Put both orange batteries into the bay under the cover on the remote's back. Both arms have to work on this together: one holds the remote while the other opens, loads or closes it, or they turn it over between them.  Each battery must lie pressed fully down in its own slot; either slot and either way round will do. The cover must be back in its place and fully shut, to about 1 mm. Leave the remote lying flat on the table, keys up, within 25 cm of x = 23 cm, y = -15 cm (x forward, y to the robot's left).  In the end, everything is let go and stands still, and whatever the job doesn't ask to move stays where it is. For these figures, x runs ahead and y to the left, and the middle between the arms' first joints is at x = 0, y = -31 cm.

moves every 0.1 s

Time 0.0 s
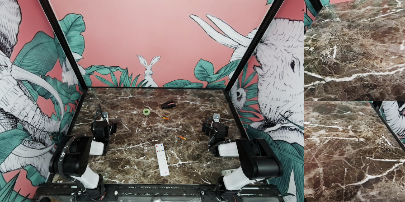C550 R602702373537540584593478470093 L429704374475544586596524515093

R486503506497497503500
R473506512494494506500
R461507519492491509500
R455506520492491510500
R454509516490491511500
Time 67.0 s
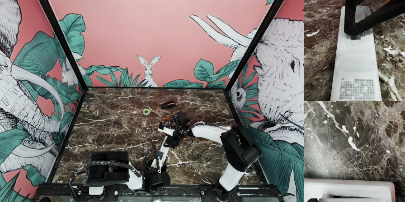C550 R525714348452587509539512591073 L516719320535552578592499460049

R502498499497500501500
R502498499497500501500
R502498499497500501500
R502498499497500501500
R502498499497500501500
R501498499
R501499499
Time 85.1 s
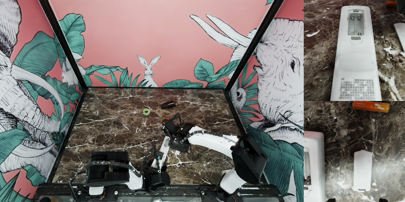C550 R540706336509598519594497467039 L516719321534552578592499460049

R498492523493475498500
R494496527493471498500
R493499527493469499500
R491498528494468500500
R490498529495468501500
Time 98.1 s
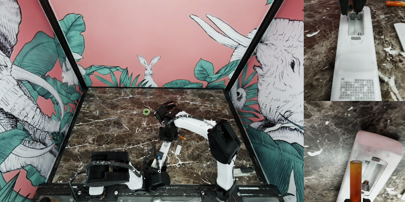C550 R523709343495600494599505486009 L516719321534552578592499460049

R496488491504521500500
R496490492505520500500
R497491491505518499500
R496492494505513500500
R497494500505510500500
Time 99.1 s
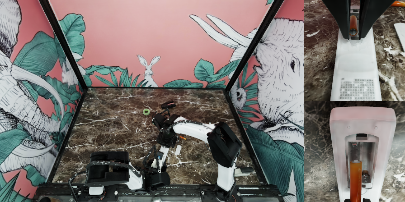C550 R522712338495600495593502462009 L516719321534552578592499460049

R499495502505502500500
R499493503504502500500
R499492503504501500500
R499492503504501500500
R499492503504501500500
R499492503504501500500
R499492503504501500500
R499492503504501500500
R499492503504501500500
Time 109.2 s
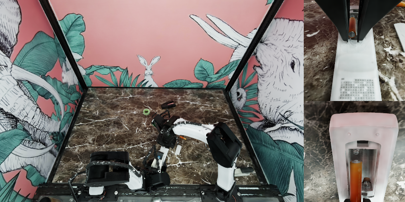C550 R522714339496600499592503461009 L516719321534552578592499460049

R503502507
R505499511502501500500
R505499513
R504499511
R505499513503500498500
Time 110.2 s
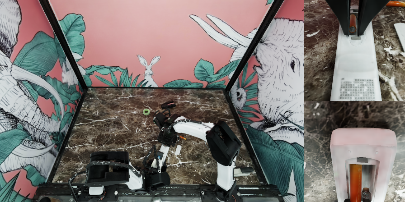C550 R523715341496600498593503463009 L516719321534552578592499460049

R505507515515502494500
R505506516514502495500
R506506516512503496500
R505505516510503497500
R506504516510503497500
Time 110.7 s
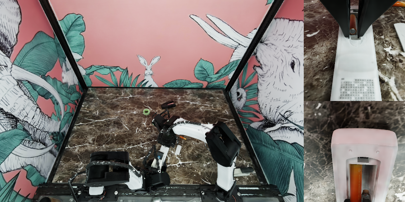C550 R523715341498600502593502464009 L516719321534552578592499460049

R506504516510503498500
R505504516510503498500
R505504516510503498500
R505504516509503497500
R505503516509503497500
R506503516509503497500
R505503516509503497500
R505503516509503497500
R505503516509503497500
R505503516509503497514
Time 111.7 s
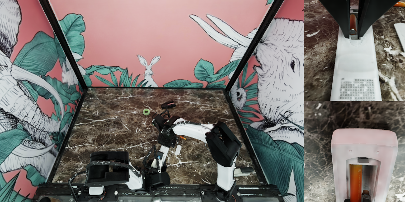C550 R523716342499600503593502464011 L516719321534552578592499460049

R506503516509503497508
R504503514508503498500
R501503512507503500500
R500503509505502501500
R499503508504502501500
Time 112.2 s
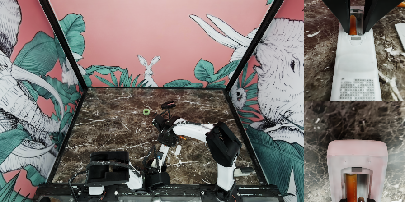C550 R525716343501600507593501463017 L516719321534552579592499461049

R499503508504502501500
R497499502501502502500
R495495497498502504500
R495475497498502504500
R495456497498502504500
R497449499498497502500
R502449497497492501500
R510463495496485498500
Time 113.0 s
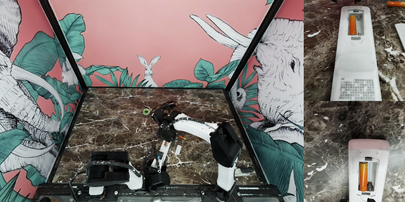C550 R523705347500600508594503465017 L516719321534552579592499461049

R516476494495479495500
R517484495494474494500
R516487498495471494500
R516490500495469495504
R516494501494468494500
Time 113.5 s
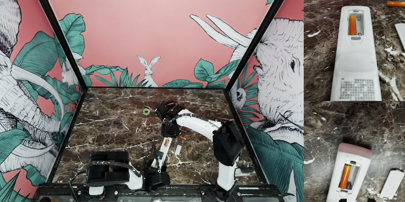C550 R529702349505600505600496492019 L516719321534552579592499461049

R516496501493468494500
R514497502492468494500
R514497501492468494500
R514497500491468494500
R515497500491468495500
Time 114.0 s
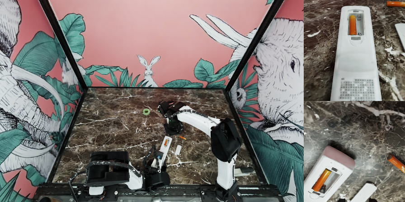C550 R535703353511599502596489527020 L516719321534552579592499461049

R515497500490468495500
R515497500490468496506
R514497500489468496506
R514497499488468496500
R514497499488468497500
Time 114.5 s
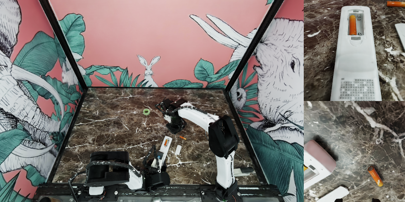C550 R540704357516599500580487559026 L516719321534552579592499461049

R515497498487468497500
R515497498487469498500
R513498498486470498500
R512500497487471499500
R508499493489478499500
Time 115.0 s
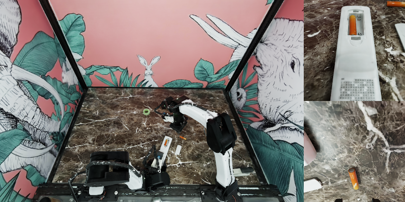C550 R546706360520598496556492582026 L516719321534552579592499461049

R505501491490485500500
R502502490492490500500
R501504490493493500500
R501505490493494500500
R501506490494495500500
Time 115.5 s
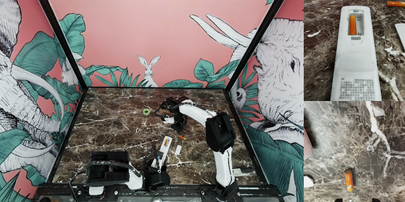C550 R546708361521598496547494588026 L516719321534552579592499461049

R502509489493496500500
R503507488493497500500
R502505488493497500500
R502502488494498500500
R501501487494498500500
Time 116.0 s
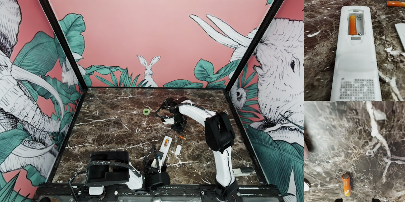C550 R547709361521598496545494589026 L516719321534552579592499461049

R501501487494499500500
R501500487493499500500
R501500487493499500500
R501500487493499500500
R501499487494499500500
R501499487494499500500
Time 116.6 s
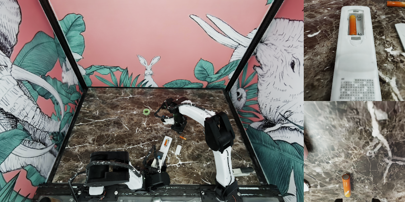C550 R547710361521598495545495589026 L516719321534552579592499461049

R501499488494499500500
R501499488494499500500
R500499488494499500500
R500499488495499500500
R500499489495499500500
R500499489495499500500
R500499489495499500500
R500499489495499500500
R500499489495499500500
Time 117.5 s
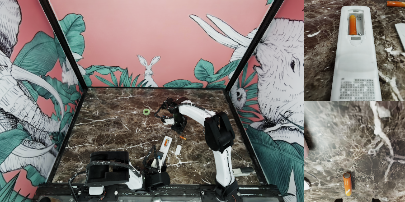C550 R547710361522597494544495589026 L516719321534552579592499461049

R500499490495499501500
R500499492496500501500
R499500494
R499500496
R499500497
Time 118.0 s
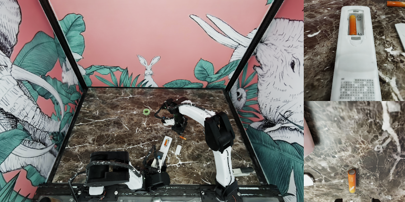C550 R548710359522597492544498590026 L516719321534552579592499461049

R499500497
R499500497
R499500497
R499500497
R499500498
R499500498
R499500498
R499500498
R499500498
hold
R500508498
R500515498
R500519498
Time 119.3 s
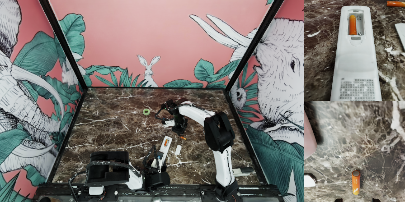C550 R548712357522597489544500590026 L516719321534552579592499461049

R498519501
R497514503
R497512504
R497511504
R498512503
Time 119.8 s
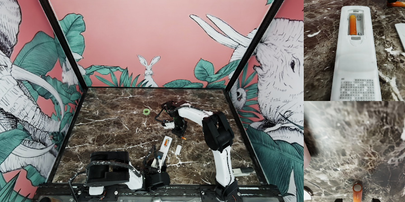C550 R548716357522597489544500590026 L516719321534552579592499461049

R498513503
R498513503
R498510503
R498507503
R498504503
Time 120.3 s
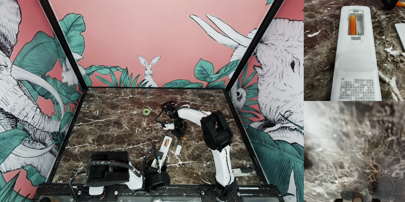C550 R548719357522597490544500590026 L516719321534552579592499461049

R498503503
R498503502
R498503501
R498502501
R499502501
R499502501
R499502501
R499502501
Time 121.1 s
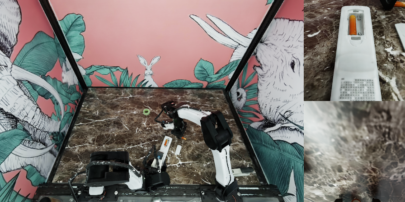C550 R548720358521597490544499590026 L516719321534552579592499461049

R500502501
hold
hold
hold
hold
R500500499500499500495
